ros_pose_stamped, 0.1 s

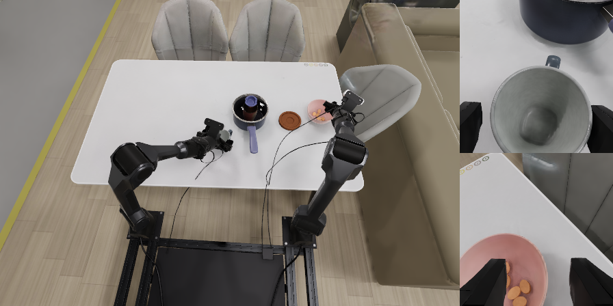R 491 -487 123, 74 -30 -60, -51 -83 -22, 45. L 354 23 78, 63 -29 -72, -42 -91 -1, 79. Camera -193 -46 955, 48 3 -88, 4 -100 -1
right_pose: {position: {x: 0.4909, y: -0.4868, z: 0.1226}, orientation: {x: 0.846, y: -0.288, z: 0.448, w: 0.026}}
right_gripper: {position: 0.0454}
left_pose: {position: {x: 0.3537, y: 0.0233, z: 0.0777}, orientation: {x: 0.904, y: -0.203, z: 0.369, w: 0.079}}
left_gripper: {position: 0.0794}

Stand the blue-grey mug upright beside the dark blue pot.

right_pose: {position: {x: 0.4999, y: -0.4907, z: 0.1023}, orientation: {x: 0.849, y: -0.284, z: 0.445, w: 0.023}}
right_gripper: {position: 0.0447}
left_pose: {position: {x: 0.3465, y: 0.0241, z: 0.1015}, orientation: {x: 0.902, y: -0.203, z: 0.372, w: 0.084}}
left_gripper: {position: 0.0804}
